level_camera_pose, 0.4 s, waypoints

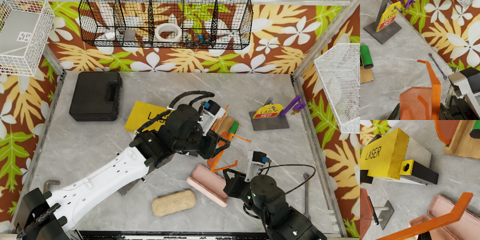R 152 668 160, -43 57 70, 78 63 -4, 0. L 132 584 231, 86 47 18, 45 -56 -69, 38. Camera 834, 1 89 46, 100 -1 0
R538667290457557570578563496000 L533646308586547518545444431038

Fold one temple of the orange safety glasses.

R536658296456555572578563500000 L533646307586548517545443431030
